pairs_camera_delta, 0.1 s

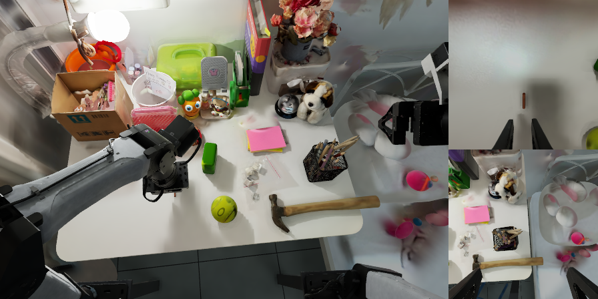R 332 -48 479, -4 -9 99, 100 -3 3, 94. L -136 96 690, -2 41 91, 99 -10 7, 21. Camera 721, 2 -41 -91

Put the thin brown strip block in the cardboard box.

R: position x=+0 y=+0 z=+0 grip=+1 | L: position x=+4 y=+5 z=+25 rotation rx=+0.8 ry=+0.9 rz=+0.2 grip=-1
